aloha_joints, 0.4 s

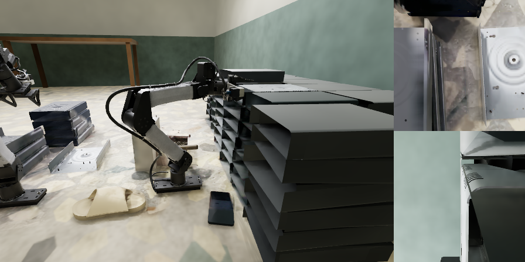R joints -57 50 52 -2 46 91, 59 -615 402, -20 -98 0, 0 0 -100, 50. L joints 12 77 99 -85 7 12, 271 347 320, 47 -1 -88, -3 -100 0, 92. Camera -682 -289 514, 92 -14 -36, -15 -99 0
[0.207, 1.340, 1.731, -1.492, 0.120, 0.207, 1.00, -0.987, 0.878, 0.905, -0.038, 0.795, 1.581, 0.55]

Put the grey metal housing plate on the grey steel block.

[0.207, 1.340, 1.731, -1.492, 0.120, 0.207, 1.00, -0.991, 0.896, 0.909, -0.037, 0.781, 1.579, 0.55]
